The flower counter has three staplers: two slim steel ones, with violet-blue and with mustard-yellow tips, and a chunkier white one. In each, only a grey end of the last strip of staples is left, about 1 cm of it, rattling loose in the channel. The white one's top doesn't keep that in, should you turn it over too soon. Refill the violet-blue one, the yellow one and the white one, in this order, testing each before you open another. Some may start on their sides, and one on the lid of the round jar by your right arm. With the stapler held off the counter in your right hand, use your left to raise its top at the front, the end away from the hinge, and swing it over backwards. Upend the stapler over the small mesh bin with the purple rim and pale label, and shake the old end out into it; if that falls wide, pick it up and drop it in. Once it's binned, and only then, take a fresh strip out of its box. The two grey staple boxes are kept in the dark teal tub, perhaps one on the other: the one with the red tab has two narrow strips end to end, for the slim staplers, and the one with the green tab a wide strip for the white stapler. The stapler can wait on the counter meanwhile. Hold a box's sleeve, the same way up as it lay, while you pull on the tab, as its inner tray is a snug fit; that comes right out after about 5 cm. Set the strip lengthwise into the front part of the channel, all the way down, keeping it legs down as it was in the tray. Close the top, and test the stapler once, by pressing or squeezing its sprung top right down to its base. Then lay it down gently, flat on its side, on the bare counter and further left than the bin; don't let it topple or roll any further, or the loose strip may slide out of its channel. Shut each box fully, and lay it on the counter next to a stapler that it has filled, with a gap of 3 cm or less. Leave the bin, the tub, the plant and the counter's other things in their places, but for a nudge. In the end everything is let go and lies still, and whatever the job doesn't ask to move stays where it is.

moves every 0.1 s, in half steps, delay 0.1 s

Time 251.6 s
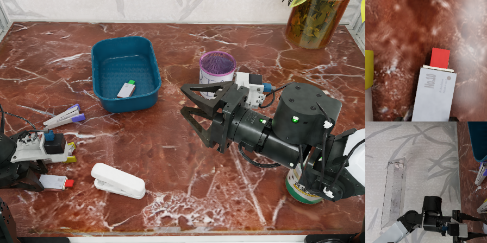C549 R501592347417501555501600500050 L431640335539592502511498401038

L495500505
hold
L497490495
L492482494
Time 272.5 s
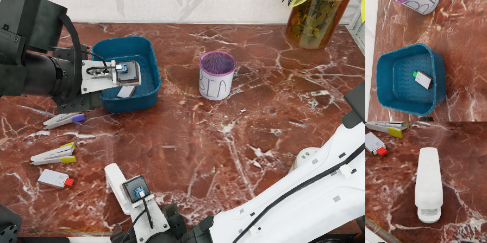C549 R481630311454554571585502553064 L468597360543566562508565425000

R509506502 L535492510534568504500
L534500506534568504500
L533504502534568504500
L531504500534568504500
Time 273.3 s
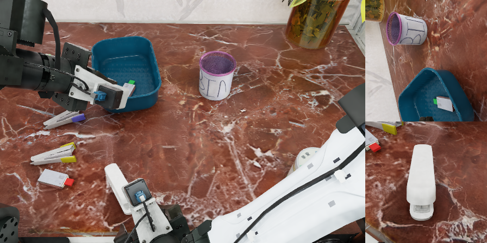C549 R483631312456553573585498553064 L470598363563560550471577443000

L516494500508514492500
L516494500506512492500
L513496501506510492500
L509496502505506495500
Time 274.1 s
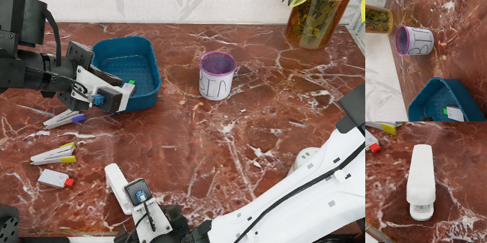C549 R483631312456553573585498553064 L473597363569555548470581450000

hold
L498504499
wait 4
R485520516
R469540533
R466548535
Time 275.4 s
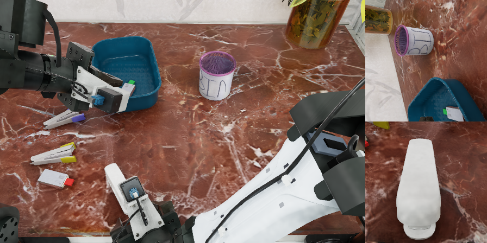C549 R479637317457552574585498552064 L473598362569555547470581450000

R485504506
R486510510
R484514517
R483516521
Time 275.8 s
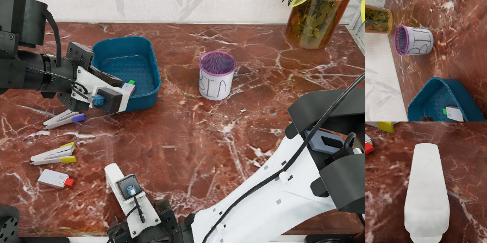C549 R478638318456552573585499552064 L473598363569555547470581450000

R482514517
R481508513
R483504504
R484500502
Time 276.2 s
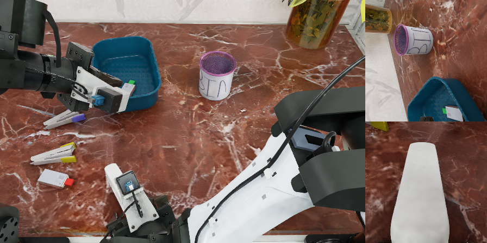C549 R477640321457553573585498552064 L472598362569555548470581449000

R488500501
R488500501
R490506501
R490510501
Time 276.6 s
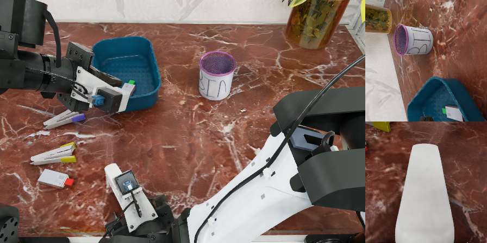C549 R476640321456553573585498553064 L472598362569555548470581449000

R492508502
R494508501
R496508501500498498460
R498508500500498498460
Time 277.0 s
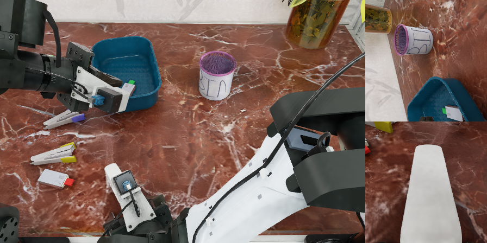C549 R476640321455552572585500553055 L472598362569555548470581449000

R500508500499498496460
R500508502499498496472
R500506502499498496473
R502506500499498496473
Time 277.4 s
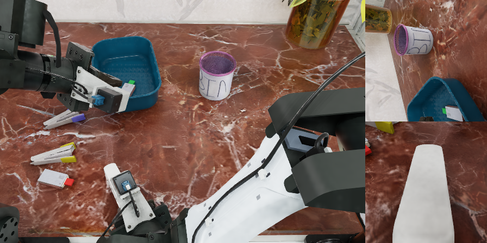C549 R475640321455552572585500553028 L472598362569555548470581449000

R502484500
R502460500498498499490
R505442505489490507490
R507426511480480517490
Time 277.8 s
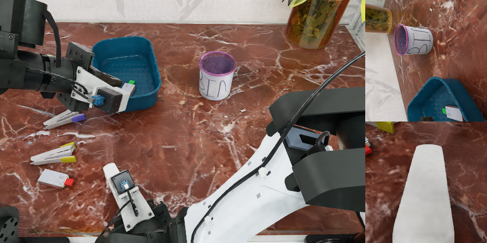C549 R475640321455554571584498554028 L472598362569555548470581449000

R513418526476476529490
R506418533474472535490
R502424541473468540490
R500428541474464544490
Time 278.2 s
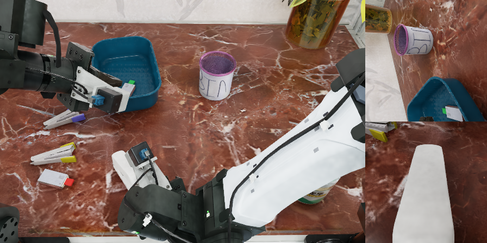C549 R481634327447560560579510560028 L472598362569555548470581449000

R499428546474462546490
R497426546475460548490
R485430522484466541490
R483428515487466540490 L500510485
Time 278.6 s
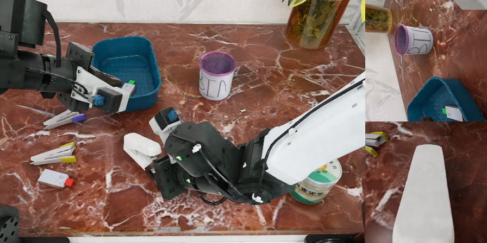C549 R487631339434561545571530563028 L472598362569555548470581449000

R484430508489466538490 L501520473
R489432515489470538490 L502524467
R492434517494478534490 L503514479
R487434505498478532490 L506508484
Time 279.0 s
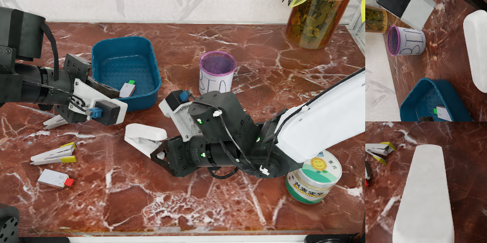C549 R489628344425558532562544566028 L471601358568556547470580448000

R486436501499478529490 L507506488
R489434505501480529490 L507508486
R490434511503484528490 L507506488
R487434507503484528490 L506504490
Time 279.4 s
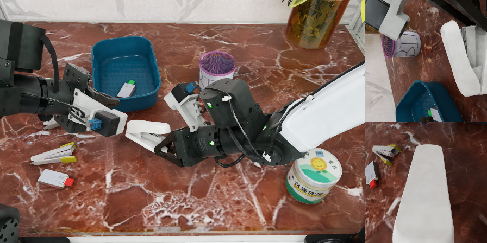C549 R490627346420555523554552566028 L471604355568556547470580448000

R485434506505486528490 L508502490
R485434508505486528490 L508502490
R484436508506488525490 L506500492
R483438506508490523490 L505500497
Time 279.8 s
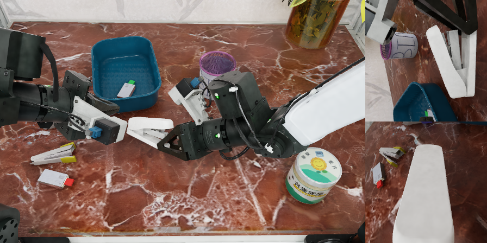C549 R491626347417553518550557566028 L471605353568556547470580448000

R480440503511492520490 L506496500
R478442503513492519490 L507496502
R479442505513494519490 L507494502
R479442505513494519490 L507494502
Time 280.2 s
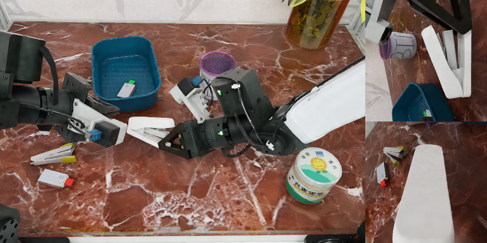C549 R492625347416552516548558566028 L471606352568556548470580448000

R479444507513496517490 L505496503
R481446507513496517490 L503496503
R485456506510498514490
R490474502506498509490
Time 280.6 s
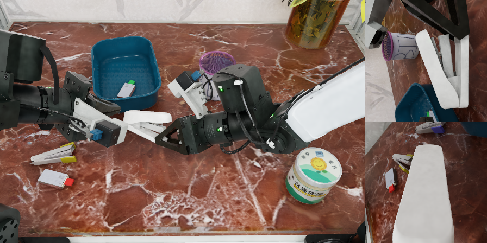C549 R490620348413546516543558569028 L472605353568555548471581449000

R498492500
hold
R501506498
R502506500
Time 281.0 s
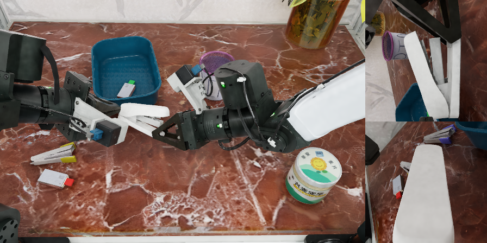C549 R489618348411543516541558570028 L472605353568555548471581449000

R502506500
R502504500
R502506500
R502504500
R502504500
R502504500
R502504500
R502504500 L522508488500502498508
R502504500 L542516477499502496500
L556524469497502495500
L553524474498496492500
L539518507500490494500
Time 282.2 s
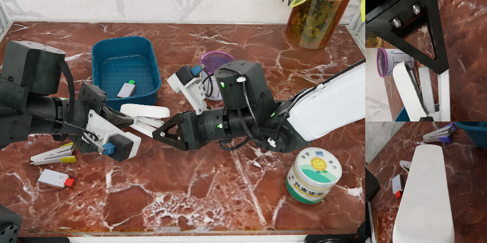C549 R489618348411543516541558570028 L481609346572556542467580450000

L527520534503488495500
L516514548503488495500
L512510540505490495500
L507494527509494494500
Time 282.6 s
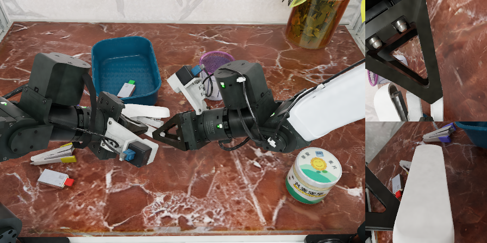C549 R489618348411543516541558570028 L485614349570557542468579447000

L502488518509494494500
L499492511505496495500
L496496509
L496498507
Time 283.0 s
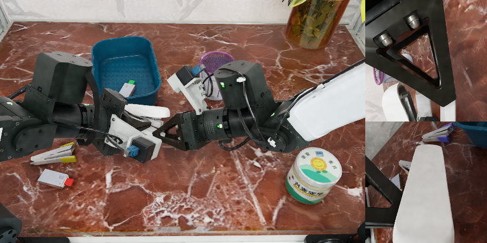C549 R489618348412544517542558570028 L486613351571554545470581449000

L498498507
L497480521502490501500
L498462533504486507500
L490448552507480511500
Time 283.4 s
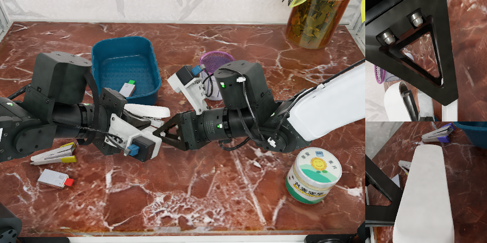C549 R489618348412544517542558570028 L486612352570554546471581449000

L483438562507478513500
L466448560507478513500
L451464560506478515500
L441482552504478517500
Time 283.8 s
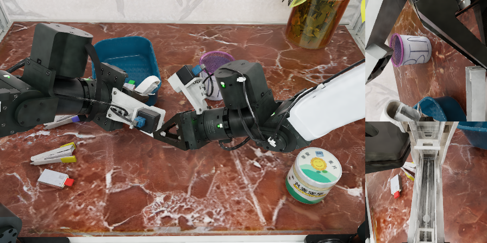C549 R489618348412544517542558570028 L482603362562554557475582449000

L437492547505482519500
L433504537507482519500
L432510532507484519500
L452508520506490515500
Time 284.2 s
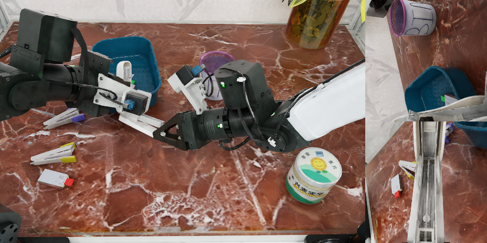C549 R489618348411543517542558570028 L472603369552556565475582448000

L473508507503496512500
L489508497501502510500
L484496479500502508500
L475484465500502506500
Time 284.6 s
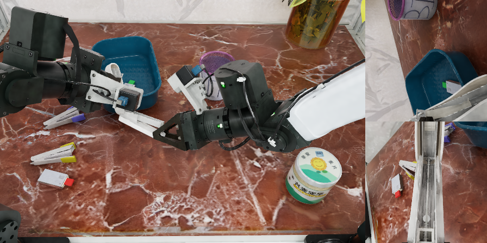C549 R489618348411543516541558570028 L469603370549556567475582449000

L467472453500500506500
L464472447498502507500
L477490458493504506500
L487502472491504506500
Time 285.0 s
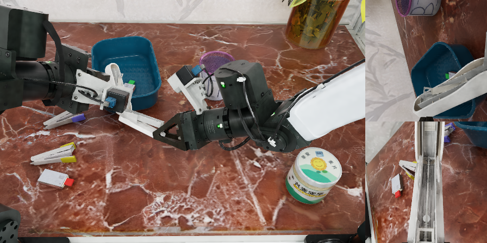C549 R489618348411543516541558570028 L464597365547554569475584451000

L498506484491506506500
L501502489495506503500
L502496493499506502500
L505492495500506502500
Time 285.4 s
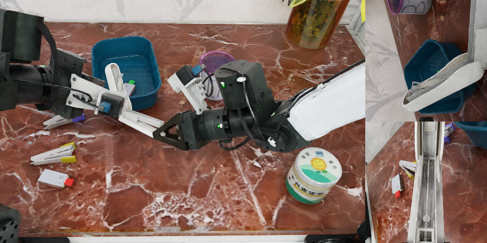C549 R489618348411543516541558570028 L464599363546558567474581448000

L503490497
L503490497
L502492500
hold
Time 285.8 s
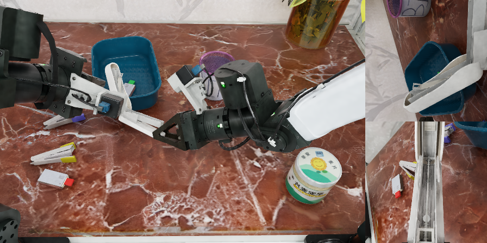C549 R489618348411543516541558570028 L464598363547558566472581449000

hold
hold
hold
R515492525495502505490 L500502506497490495514
R529482548492502510490 L499508513492482492506
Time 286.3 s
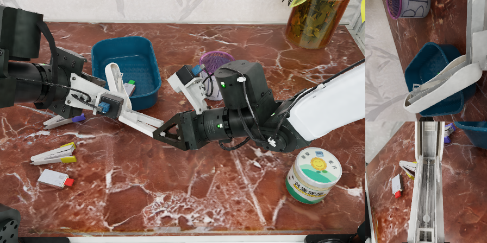C549 R489618348411543516541558570028 L464598363548558566472581449005

R540472568489502515490 L500512516489474488500
R527472549491498515490 L499510519491476490500
R519466543492494517490 L499508521491474490506
R518464545490492517490 L498506525491470488506
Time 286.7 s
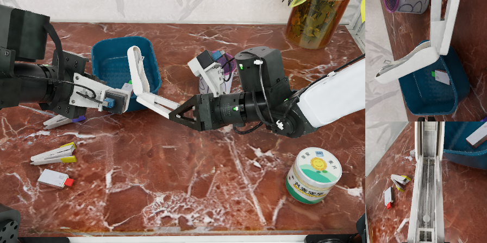C549 R496616359410539520543563565028 L464600364544560566479579442003

R525460558488492519490 L501508527490466486500
R521468550490494517490 L500504523495472487500
R521472542487492516490 L498504525495470487506
R523472542484490517490 L499504527493468487506
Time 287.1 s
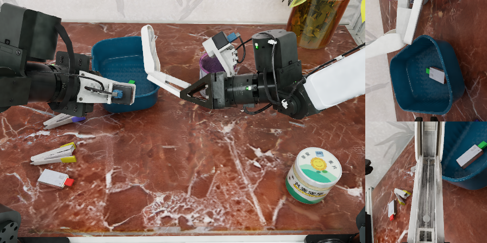C549 R502611369408532521538568563028 L464602366539562568490576436009

R529464557483490521490 L501508529490466486500
R524470548485494516490 L500502523495472487500
R525474541483492515490 L498502523495470487506
R525474541482492517490 L498502525495468487506
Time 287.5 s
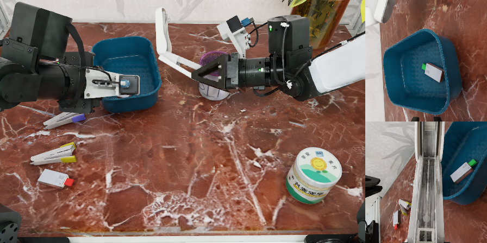C549 R508606379405525520532573560028 L464604368533565568502572431015

R530470554480492519490 L501506529492466485500
R528478547481494515490 L500504523495472489500
R526474545484492517490 L498502523495470487506
R526468547484492518490 L500504525495470487506
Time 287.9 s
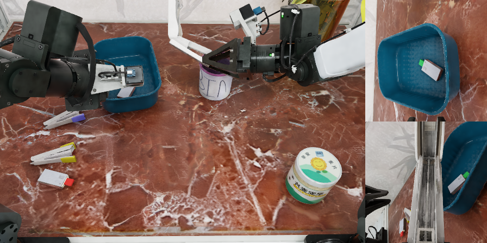C549 R513603388404519520528578556028 L464606370529567568512568428019

R533466558482492519490 L501506527492466485500
R528472547485494516490 L501506522493472489500
R514480523488494511490 L500508525490466486506
R500490500491492506490 L499512529488460484506
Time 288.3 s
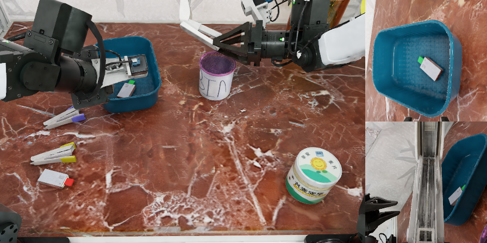C549 R518599397403513520522583552028 L465606373525569568525564427024

R492496494446496514490 L500520531483452482509
R493498496402504519490 L497526530481450480506
R493498498366510525490 L494528526479448481509
R494500500346514528490 L494528526479446481506
